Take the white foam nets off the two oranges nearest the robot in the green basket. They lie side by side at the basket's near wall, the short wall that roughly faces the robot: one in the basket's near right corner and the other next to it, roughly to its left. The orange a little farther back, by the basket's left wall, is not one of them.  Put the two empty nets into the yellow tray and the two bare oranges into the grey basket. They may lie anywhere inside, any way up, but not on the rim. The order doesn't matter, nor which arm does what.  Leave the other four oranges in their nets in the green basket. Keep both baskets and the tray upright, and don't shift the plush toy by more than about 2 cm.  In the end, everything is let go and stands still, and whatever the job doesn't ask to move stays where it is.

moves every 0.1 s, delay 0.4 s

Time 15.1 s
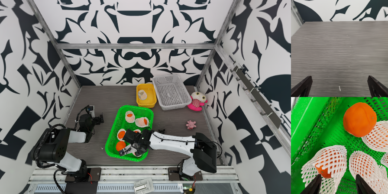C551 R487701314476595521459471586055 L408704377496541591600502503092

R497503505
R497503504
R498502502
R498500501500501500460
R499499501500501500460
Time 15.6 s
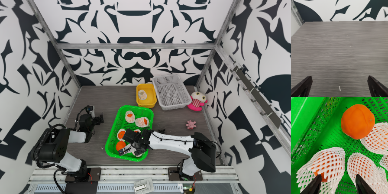C551 R485702315475594521459470586055 L408704377496541591600502503092

R499499501500501500463
R499499501501500500483
R496494505
R493489508
R494468508
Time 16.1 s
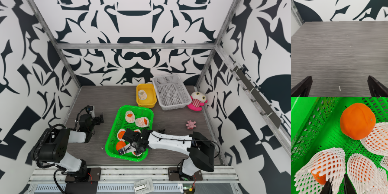C551 R485703316475595521460470586011 L408704377496541591600502503092

R498450504
R503435506
R510431509
R518438521498500496498
R522449530497499494498
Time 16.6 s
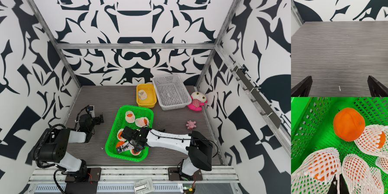C551 R482698318474594522461469586002 L408704377496541591600502503092

R522470525496498492498
R518485514496497492498
R514497499496495493498
R508500493496495495498
R505501493497497497498
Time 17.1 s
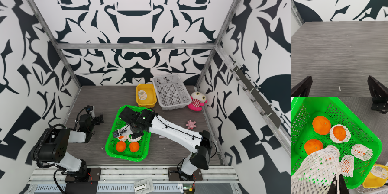C551 R481670330470592526466464587002 L408704377496541591600502503092

R503500495498498498498
R502499496
R501499496
R501499497
R501499498
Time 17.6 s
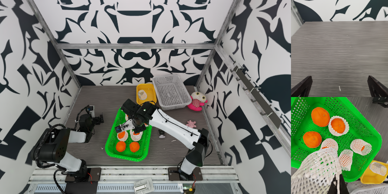C551 R485668332474594523462468587002 L408704377496541591600502503092

hold
hold
hold
hold
hold
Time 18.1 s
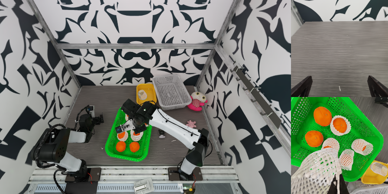C551 R485668332475594522461470587002 L408704377496541591600502503092

R498499510501504501498
R497499520502508501498
R496498544504518502498
R498498566505528503498
R504499583507536504498
R509500589509539505498
R516501589510540505498
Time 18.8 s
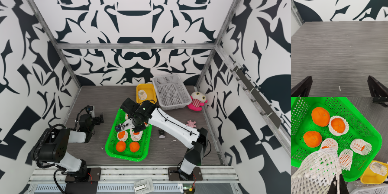C551 R484667334475594522463469588002 L408704377496541591600502503092

R520500589511541506498
R527502588512541506498
R533504586512541506498
R540506582513540506498
R544506581513540506498
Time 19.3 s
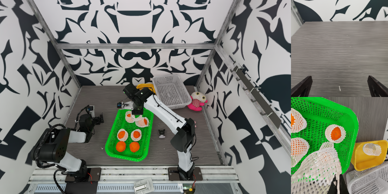C551 R486668365484592537503463593002 L408704377496541591600502503092

R547512574513537505498
R547517568512535505498
R534538549506526501498
R518553538502518499498
R506560525499511498498
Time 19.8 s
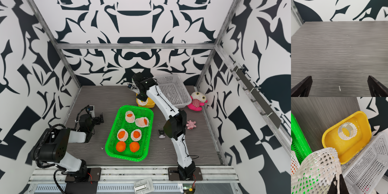C551 R500672397500586551548455576002 L408704377496541591600502503092

R498560517498506498498
R499545512499505498498
R500532510500504498498
R501518508502504499498
R501508507503503499498
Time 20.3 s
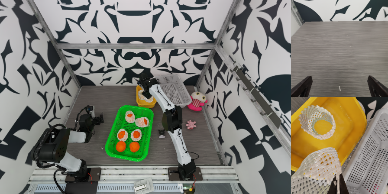C551 R512690413514586549565455562002 L408704377496541591600502503092

R502502506503503500498
R503502505503503499498
R503503504503503499540
R502503504503503499540
R502493499503503499526
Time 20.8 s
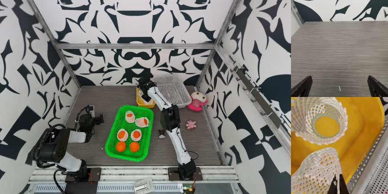C551 R511700414515588546565456562002 L408704377496541591600502503092

R500480495503502500500
R496463484504502501537
R491447473505502502537
R485447451505506504519
R480455435505510506500
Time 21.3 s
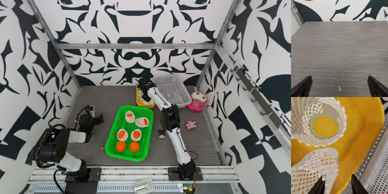C551 R511701415516587546566455560041 L408704377496541591600502503092

R478472420504515507500
R476483419504519509500
R476488419505523510500
R478488420506525511500
R482488418506528511500
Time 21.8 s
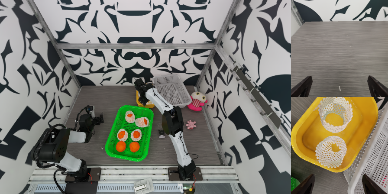C551 R506691399517587547570456556077 L408704377496541591600502503092

R485489416505529511500
R487491415504532511500
R489493414504533511500
R491494414503535511500
R493495414503535510500
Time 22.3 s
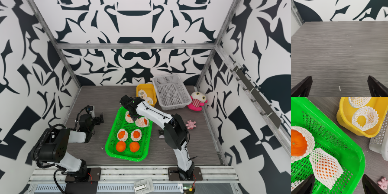C551 R492690365518587545584463539077 L408704377496541591600502503092

R497494422503534509500
R498495430502531508500
R501495450501526506500
R504498465500521503500
R509499481500514499500
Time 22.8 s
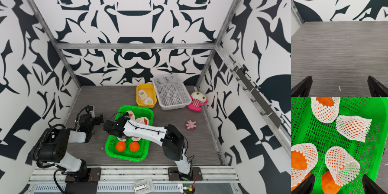C551 R481690331519589543597476508077 L408704377496541591600502503092

R511498491499509497500
R511497496499505496500
R510497497499502496500
R510498497499501495500
R510498498499501495500
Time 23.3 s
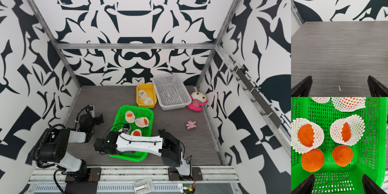C551 R477690314519590540598486484077 L408704377496541591600502503092

R508498498499500496500
R506498498499500497500
R503499499
hold
hold
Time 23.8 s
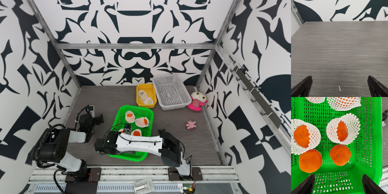C551 R478689313522590539597485480077 L408704377496541591600502503092

hold
hold
R500509500
R500517501
R501535502
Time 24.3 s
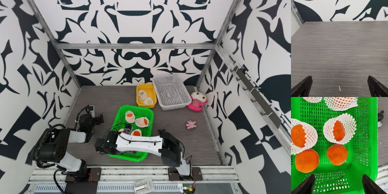C551 R480689313524589538597483480077 L408704377496541591600502503092

R501549503
R500550507
R497545510501499504500
R496539515501499505500
R498537517501499505500
R499531516501498504500
R498526514502498503500
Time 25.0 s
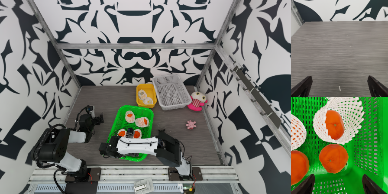C551 R483703313527589537596479481077 L408704377496541591600502503092

R496516510502498503500
R496509507502498502500
R498505505
R500504504
R501504504
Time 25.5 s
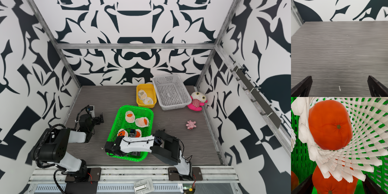C551 R484714317525589537596481480077 L408704377496541591600502503092

R502503504
R502503504
R502501504
R501500503501499500469
R500500502501499500469
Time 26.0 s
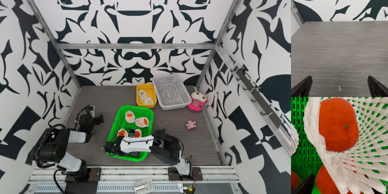C551 R483716317523590537597483481077 L408704377496541591600502503092

R500500501500500500483
R500499500500500500490
R498492497500500501491
R496485494500500501491
R494466489
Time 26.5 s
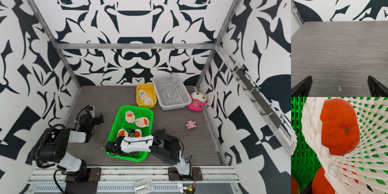C551 R483716318524589538597482482056 L408704377496541591600502503092

R492448486
R497432494
R509425505
R521428514
R525433517
R522450513499500497490
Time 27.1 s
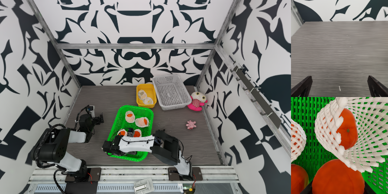C551 R480709317523589539597483483056 L408704377496541591600502503092

R517463506499499497490
R512476500499498497490
R509482498
R505485498
R503486498
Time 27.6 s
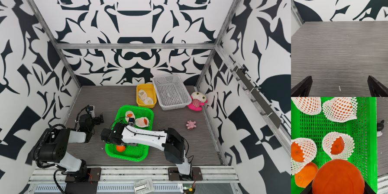C551 R483688323522590538597485480056 L408704377496541591600502503092

R502486498
R501486498
R501487499
R502490499
R501495500
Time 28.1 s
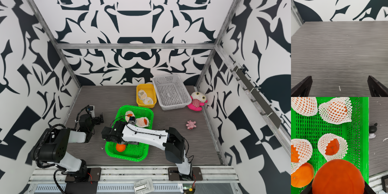C551 R486686323525589538596480481056 L408704377496541591600502503092

hold
hold
R499502500
R499502500
R499502500
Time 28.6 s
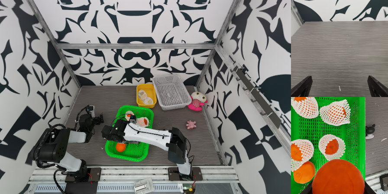C551 R486683323523589538597483481056 L408704377496541591600502503092

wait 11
R505502508
R510502515500499500490
R523502533501497501490
R535499550502495502490
R542494563503493504490
R541491569504490505490
R538494570504487504490
R535497570503485504490
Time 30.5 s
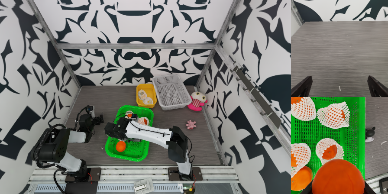C551 R490685329525590537596481482056 L408704377496541591600502503092

R534499569503484504490
R532498569503483505490
R531497569503483506490
R529497570503483506490
R527498573503483506490
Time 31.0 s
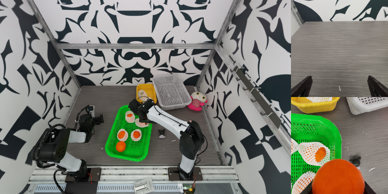C551 R512684356522589539597483484056 L408704377496541591600502503092

R525499576504483507490
R526499576504483507490
R527497576504483507490
R527501576505483507490
R527506573504484507490
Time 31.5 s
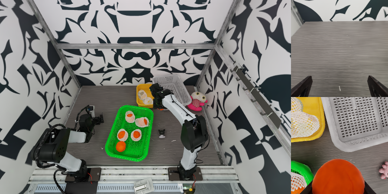C551 R532685383516589542599485493056 L408704377496541591600502503092

R523527563503485506490
R518544555502486506490
R511556543501488505490
R507554543503489505490
R499543541506491505490
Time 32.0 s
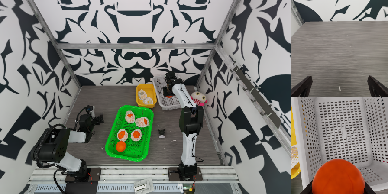C551 R550687413508588546599489503056 L408704377496541591600502503092

R494533541508493506490
R490520535509495506490
R490513530508496505490
R490504521507496505490
R491498517507496505490
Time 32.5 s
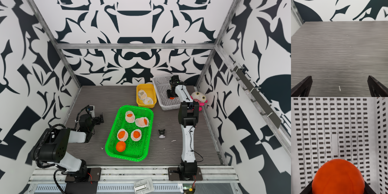C551 R559711426504591541599491511056 L408704377496541591600502503092

R492499512505497505490
R491499510504497505490
R492500509504497504490
R492500509504497504490
R493500509503497504523
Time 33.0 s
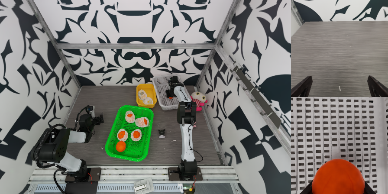C551 R558716432502589545599491513056 L408704377496541591600502503092

R495501506502498503523
R497492498501499502516
R500482490
R495461474
R489436460
